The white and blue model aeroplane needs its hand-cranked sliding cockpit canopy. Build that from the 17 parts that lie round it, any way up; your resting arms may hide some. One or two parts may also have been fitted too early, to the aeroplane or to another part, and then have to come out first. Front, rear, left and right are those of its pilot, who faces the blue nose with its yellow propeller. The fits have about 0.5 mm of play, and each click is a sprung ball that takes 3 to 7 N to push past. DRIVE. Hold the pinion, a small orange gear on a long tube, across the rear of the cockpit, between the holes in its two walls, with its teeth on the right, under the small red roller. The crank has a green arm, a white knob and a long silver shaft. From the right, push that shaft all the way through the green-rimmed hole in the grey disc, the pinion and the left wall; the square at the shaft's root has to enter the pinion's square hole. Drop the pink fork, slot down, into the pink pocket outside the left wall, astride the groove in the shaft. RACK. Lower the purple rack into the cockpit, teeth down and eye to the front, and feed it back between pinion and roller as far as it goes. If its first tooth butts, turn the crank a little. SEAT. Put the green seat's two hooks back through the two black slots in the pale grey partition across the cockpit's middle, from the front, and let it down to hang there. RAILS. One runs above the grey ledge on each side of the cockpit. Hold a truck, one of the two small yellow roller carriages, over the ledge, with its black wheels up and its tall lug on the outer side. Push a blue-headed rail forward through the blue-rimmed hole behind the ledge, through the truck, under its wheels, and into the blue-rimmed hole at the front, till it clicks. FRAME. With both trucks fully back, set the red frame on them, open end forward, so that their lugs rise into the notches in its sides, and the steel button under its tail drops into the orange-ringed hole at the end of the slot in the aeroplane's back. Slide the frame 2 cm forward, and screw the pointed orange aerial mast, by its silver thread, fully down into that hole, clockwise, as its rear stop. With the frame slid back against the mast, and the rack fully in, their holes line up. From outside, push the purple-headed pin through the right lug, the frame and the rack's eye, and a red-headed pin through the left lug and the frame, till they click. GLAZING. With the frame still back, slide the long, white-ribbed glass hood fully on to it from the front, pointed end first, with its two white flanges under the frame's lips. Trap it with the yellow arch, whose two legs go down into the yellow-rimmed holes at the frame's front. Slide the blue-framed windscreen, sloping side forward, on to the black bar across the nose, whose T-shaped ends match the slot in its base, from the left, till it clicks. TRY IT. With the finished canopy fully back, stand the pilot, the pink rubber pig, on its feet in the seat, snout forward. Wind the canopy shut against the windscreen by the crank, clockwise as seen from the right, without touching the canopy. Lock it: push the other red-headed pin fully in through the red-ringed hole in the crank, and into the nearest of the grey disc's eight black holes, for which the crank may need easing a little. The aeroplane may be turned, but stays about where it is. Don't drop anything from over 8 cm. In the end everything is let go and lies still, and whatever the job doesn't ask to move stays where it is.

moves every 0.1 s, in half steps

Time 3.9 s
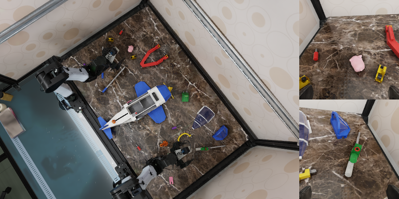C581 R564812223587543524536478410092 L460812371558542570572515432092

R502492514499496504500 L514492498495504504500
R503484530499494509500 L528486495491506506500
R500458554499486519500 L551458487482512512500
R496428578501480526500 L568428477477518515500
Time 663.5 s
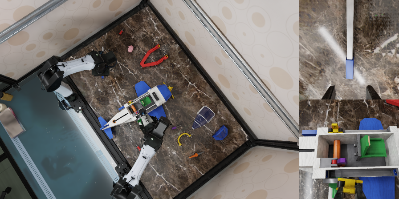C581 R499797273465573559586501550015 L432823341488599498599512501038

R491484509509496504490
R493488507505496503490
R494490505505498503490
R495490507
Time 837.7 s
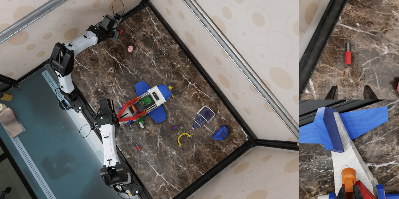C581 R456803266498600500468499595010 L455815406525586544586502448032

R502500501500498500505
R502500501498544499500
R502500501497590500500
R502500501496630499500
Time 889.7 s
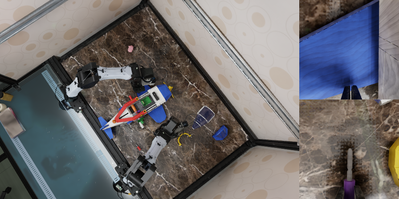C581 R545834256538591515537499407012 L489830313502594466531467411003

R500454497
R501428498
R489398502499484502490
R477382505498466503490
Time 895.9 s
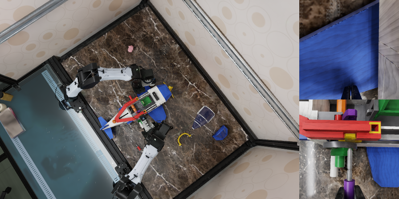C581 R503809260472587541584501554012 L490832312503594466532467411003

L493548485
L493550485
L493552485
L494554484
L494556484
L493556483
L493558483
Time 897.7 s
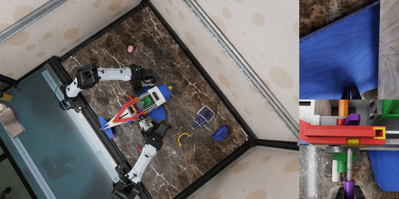C581 R501810262472586542584502554012 L490832312505594466533467412003

R506498509 L494570478498506506500
R507498507 L494570478498506506500
R505498506 L494570478498506506500
R505498506 L494572478498506506500
R505498506 L494572478498506506500
R505498506 L494574478498506506500
R505498506 L494574478498506506500
R505498506 L495574477498506506500
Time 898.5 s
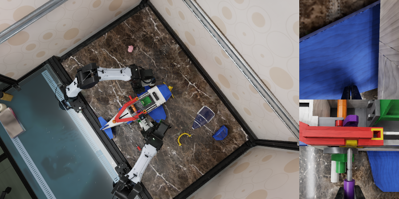C581 R502810262472586543584501554012 L490832312505594466533467412003

R504498505 L495576477498506506500
R503500502 L495576477498506506500
L495578477498506506500
L495578477498506506500
R498500506 L495578477498506506500
R497498510 L495578477498506506500
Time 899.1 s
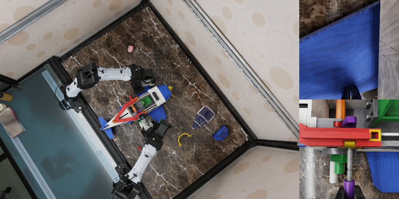C581 R502810263472586543584500554012 L490832312505594466533467412003

R494498515 L495578477498506506500
R493498517 L495578477498506506500
R493496520 L495578477498506506500
R492494521 L495578477498506506500
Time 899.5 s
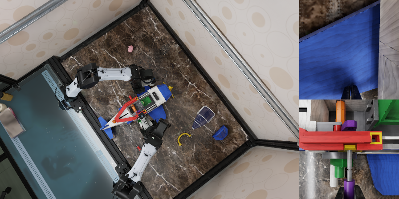C581 R501810264472586544585501553012 L490832312505594466533467412003

R491496523 L495578477498506506500
R489496522 L495578477498506506500
R492496519 L495578477498506506500
R493496517 L495578477498506506500
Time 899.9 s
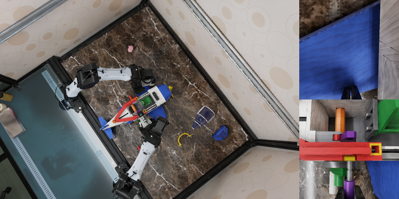C581 R499810267472585544585501553012 L490832312505594466533467412003

R494496515 L495578477498506506500
R495496511 L495578477498506506500
R498498506 L495578477498506506500
R498498506 L495578477498506506500
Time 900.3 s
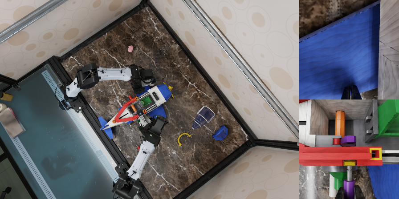C581 R499810268472585544585501553012 L490832312505594466533467412003

R498498506 L495578477498506506500
R499498504 L495578477498506506500
R499498504 L495578477498506506500
R499498504 L495578477498506506500
R499498504 L495578477498506506500
R499498504 L495578477498506506500
R499498504 L495578477498506506500
R500498503 L495578477498506506500
L495578477498506506500
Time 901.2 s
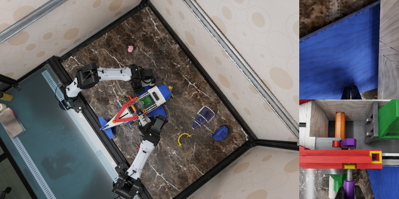C581 R499810268472586543584500554012 L490832312505594466533467412003

L495578477498506506500
L495578477498506506500
L495578477498506506500
R499496504502498501490 L495578477498506506500
R496492509503498502490 L495578477498506506500
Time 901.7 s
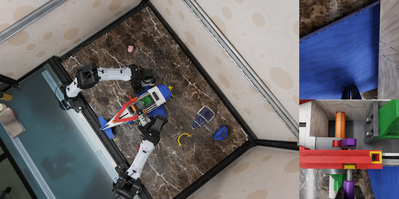C581 R499810268472586543584501554012 L490832312505594466533467412003

R492490514506496502490 L495578477498506506500
R488488516508496503490 L495578477498506506500
R487488518508496503490 L495578477498506506500
R485486521509496504490 L495578477498506506500
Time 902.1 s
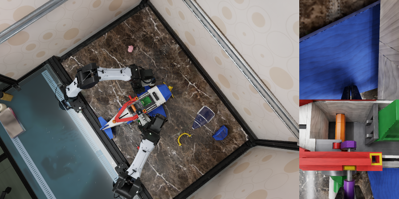C581 R498810269472586543584501554012 L490832312505594466533467412003

R484484523511494505490 L495578477498506506500
R483484524511494505490 L495578477498506506500
R481484526513494507490 L495578477498506506500
R481484526514494505490 L495578477498506506500
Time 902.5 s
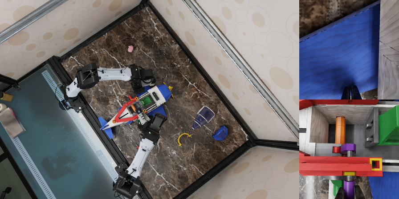C581 R497810270472586543584501555012 L490832312505594466533467412003

R480482528515494506490 L495578477498506506500
R479480529515494506490 L495578477498506506500
R479478532517494507490 L495578477498506506500
R479476532517492507490 L495578477498506506500
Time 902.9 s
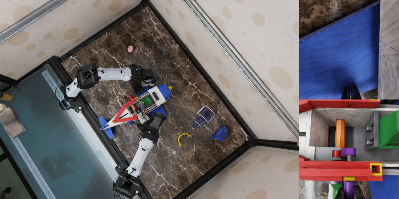C581 R497810271472586543584500555012 L490832312505594466533467412003

R478472534519492508490 L495578477498506506500
R476470537520492507490 L495578477498506506500
R472466542521490508490 L495578477498506506500
R473464545523490509490 L495578477498506506500
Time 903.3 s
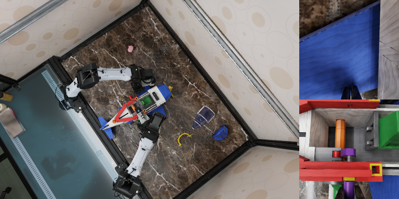C581 R497810271472586543584501554012 L490832312505594466533467412003

R471462548526488509490 L495578477498506506500
R467460553530488509490 L495578477498506506500
R466458557530486509490 L495578477498506506500
R463454562535486510490 L495578477498506506500
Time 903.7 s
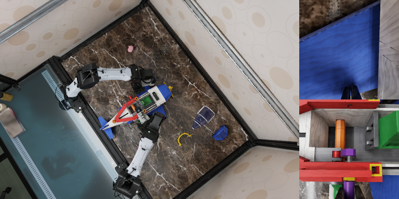C581 R497810271472586542584501554012 L490832312505594466533467412003

R461452565535484510490 L495578477498506506500
R458448569537482510490 L495578477498506506500
R458450569537482510490 L495578477498506506500
R458450569539482511490 L495578477498506506500
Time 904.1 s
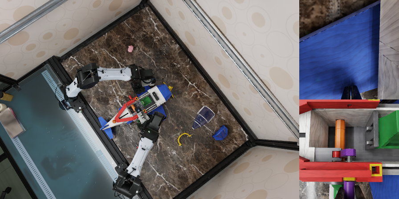C581 R497810271472586542584501554012 L490832312505594466534467412003

R462452564535484510490 L495578477498506506500
R464456560533484509490 L495578477498506506500
R466460557531486508490 L495578477498506506500
R470464552529486508490 L495578477498506506500
R472468549525488506490 L495578477498506506500
R476470544524488505490 L495578477498506506500
R478474541521490505490 L495578477498506506500
R482478536519492504490 L495578477498506506500
R482478536519492504490 L495578477498506506500
R482482532518492503490 L495578477498506506500
R486484527515494503490 L495578477498506506500
R486488522512494501490 L495578477498506506500
R489492519509496501490 L495578477498506506500
R492494514507496500490 L495578477498506506500
R493498510504498501490 L495578477498506506500
R497502505502498501490 L495578477498506506500
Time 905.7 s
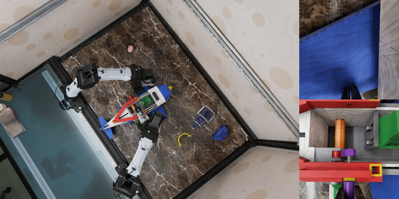C581 R497810271473587542584501554012 L490832312505594466534467412003

R497502505 L495578477498506506500
R497502505 L495578477498506506500
R497502505 L495578477498506506500
R497502505 L495578477498506506500
R497502505 L495578477498506506500
R497502505 L495578477498506506500
R497502505 L495578477498506506500
R497502505 L495578477498506506500
R497502505 L495578477498506506500
R498500503502500501514 L495578477498506506500
R499500502502500501505 L495578477498506506500
R500500500502500501509 L495578477498506506500
R503494495 L495578477498506506500
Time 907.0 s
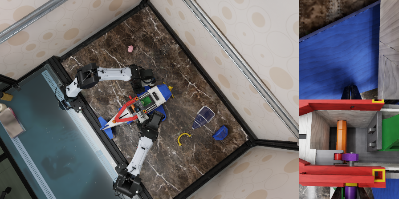C581 R496810272472587541584502554020 L490832312505594466534467412003

R506494495 L495578477498506506500
R506494495 L495578477498506506500
R506494495 L495578477498506506500
R509494494 L495578477498506506500
R507494493 L495578477498506506500
R506494495 L495578477498506506500
R503494495 L495578477498506506500
R506494495 L495578477498506506500
R506494495 L495578477498506506500
R506494495 L495578477498506506500
R506494495 L495578477498506506500
R506494495 L495578477498506506500
R506494495 L495578477498506506500
R503494495 L495578477498506506500
R505494496 L495578477498506506500
R503494495 L495578477498506506500
R503494495 L495578477498506506500
R503494495 L495578477498506506500
R503494495 L495578477498506506500
R503494495 L495578477498506506500
R503494495 L495578477498506506500
R503494495 L495578477498506506500
R503496495 L495578477498506506500
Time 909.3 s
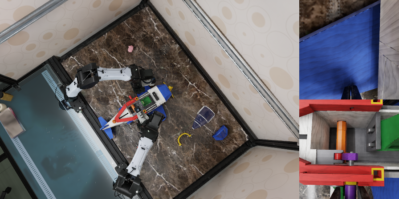C581 R496810271472586542584501554022 L490832312505594466534467412003

R502498497 L495578477498506506500
L495578477498506506500
L495578477498506506500
R502494494 L495578477498506506500
R504486491 L495578477498506506500
R508470481 L495578477498506506500
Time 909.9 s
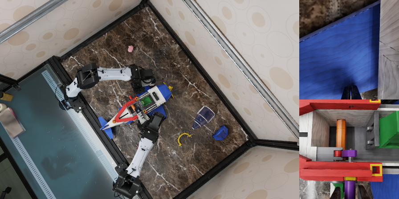C581 R497809270472586542584501554022 L490832312505594466534467412002

R512454477 L495578477498506506500
R515442476 L495578477498506506500
R517438480 L493578475498506506500
R512448484 L495578477498506506500
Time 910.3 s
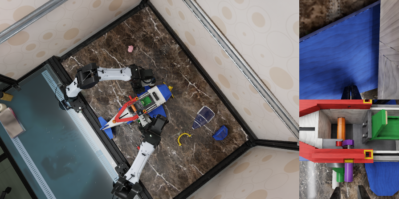C581 R500802267473586543585500553022 L490832312505594466534467412002

R506462485 L495578477498506506500
R501478488 L495578477498506506500
R499486494 L495578477498506506500
R498488499 L495578477498506506500
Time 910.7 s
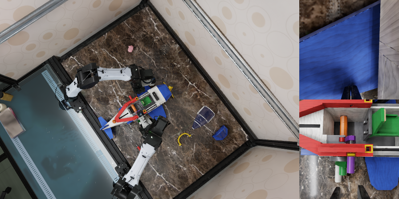C581 R500800265472587541584502554022 L490832312505594466534467412002

R500486503 L495578477498506506500
R502486504 L495578477498506506500
R502486504 L495578477498506506500
R504486505 L495578477498506506500
R503486507 L495578477498506506500
R503486507 L495578477498506506500
R503486507 L495578477498506506500
R503486507 L495578477498506506500
